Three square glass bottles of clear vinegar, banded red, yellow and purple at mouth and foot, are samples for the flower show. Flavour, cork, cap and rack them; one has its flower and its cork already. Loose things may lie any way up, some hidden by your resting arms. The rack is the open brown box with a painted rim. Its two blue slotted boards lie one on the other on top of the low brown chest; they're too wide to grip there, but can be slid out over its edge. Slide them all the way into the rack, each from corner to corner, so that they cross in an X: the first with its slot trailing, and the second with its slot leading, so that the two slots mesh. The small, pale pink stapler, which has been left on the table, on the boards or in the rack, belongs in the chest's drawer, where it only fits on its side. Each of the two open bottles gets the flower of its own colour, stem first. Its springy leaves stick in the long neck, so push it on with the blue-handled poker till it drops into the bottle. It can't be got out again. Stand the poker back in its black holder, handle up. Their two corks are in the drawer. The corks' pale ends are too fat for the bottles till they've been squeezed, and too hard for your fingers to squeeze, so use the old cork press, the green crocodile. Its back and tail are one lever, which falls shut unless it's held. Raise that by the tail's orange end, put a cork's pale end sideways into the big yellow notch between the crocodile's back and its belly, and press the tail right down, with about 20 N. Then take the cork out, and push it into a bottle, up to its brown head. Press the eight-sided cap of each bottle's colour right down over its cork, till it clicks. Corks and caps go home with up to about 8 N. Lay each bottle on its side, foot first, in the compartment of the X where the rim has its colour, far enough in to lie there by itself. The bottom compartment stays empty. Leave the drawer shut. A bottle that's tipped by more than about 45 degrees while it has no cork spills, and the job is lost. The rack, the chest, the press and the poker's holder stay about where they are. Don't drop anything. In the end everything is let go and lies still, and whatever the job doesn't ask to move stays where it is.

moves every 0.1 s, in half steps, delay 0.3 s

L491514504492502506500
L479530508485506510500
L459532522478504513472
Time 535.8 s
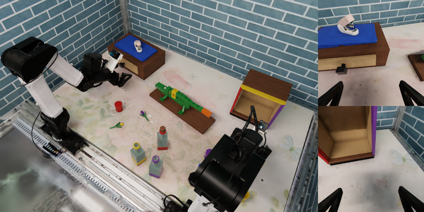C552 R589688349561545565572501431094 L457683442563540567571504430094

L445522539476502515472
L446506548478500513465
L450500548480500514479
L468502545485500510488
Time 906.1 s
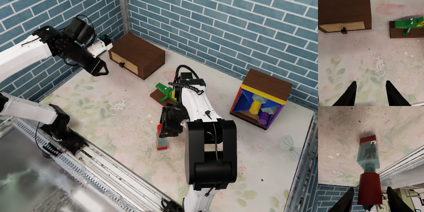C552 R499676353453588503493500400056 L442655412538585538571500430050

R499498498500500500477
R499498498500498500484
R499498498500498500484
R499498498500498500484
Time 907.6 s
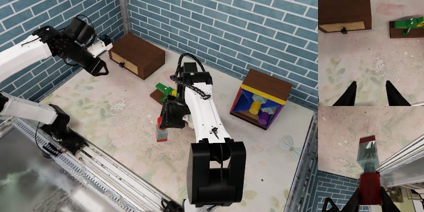C552 R501659349453587517491514401032 L442655412538585538571500430050

R617444505610480454490
R627464523607482443490
R635474534605486433490
R623490542589490432490
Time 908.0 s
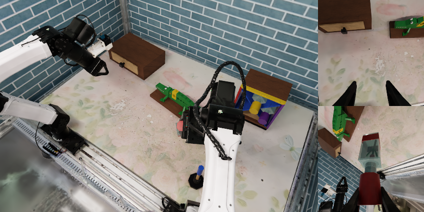C552 R517649338463576553491554416032 L442655412538585538571500430050

R610494544577494433490
R589490549566494438490
R576484549561496442490
R569478549555498443490
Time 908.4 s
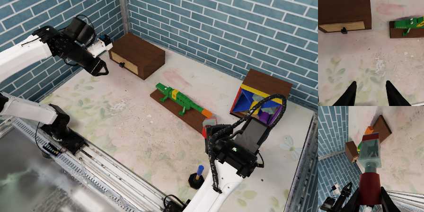C552 R537656337481559578501580440032 L442655412538585538571500430050

R564476548553498443490
R556472548549498445490
R554470548548500446490
R550466546544502449490
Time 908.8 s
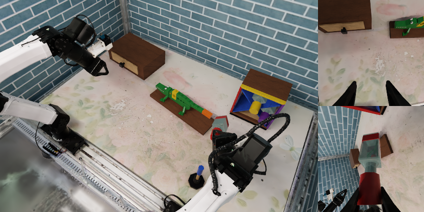C552 R546667341492547588514588454032 L442655412538585538571500430050

R549462544543504447490
R550458543542506448490
R549458541541508451490
R549454541540508452490
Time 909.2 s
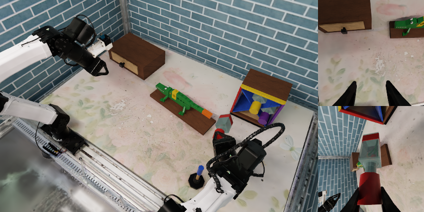C552 R550674344496540592523590462032 L442655412538585538571500430050

R548450540540510452490
R548444540541510451490
R547442538541512451490
R546444536540512452490
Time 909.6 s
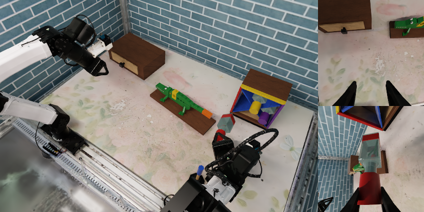C552 R552680347501535594530589467032 L442655412538585538571500430050

R544442535538514453490
R543444533535514456490
R541446530534514458490
R536452526529512465490
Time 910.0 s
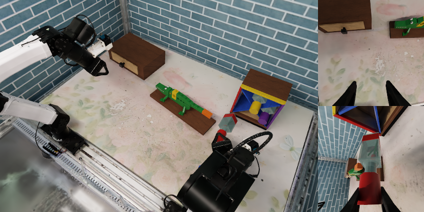C552 R555686351507531595536588469032 L442655412538585538571500430050

R529458524524510468490
R529450526524508471490
R529448531521504475490
R530446528523504477490
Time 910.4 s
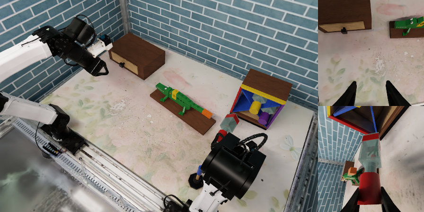C552 R557690353512529595539586469032 L442655412538585538571500430050

R529442526523504477490
R526444523523504477490
R525442521523502477490
R527442520523504477490
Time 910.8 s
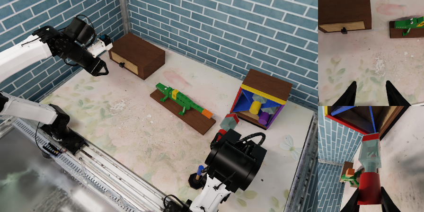C552 R557691354513529595540586469032 L442655412538585538571500430050

R527442520523504477490
R524444517521502478490
R518452512519502482490
R513462508514502485490
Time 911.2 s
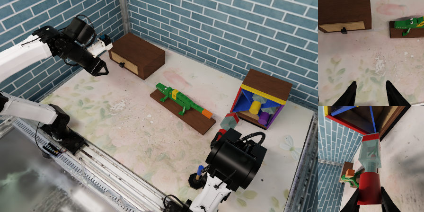C552 R558691355513528595541586470032 L442655412538585538571500430050

R506470505511500487490
R505480504507500493490
R504486502505500494490
R501492502
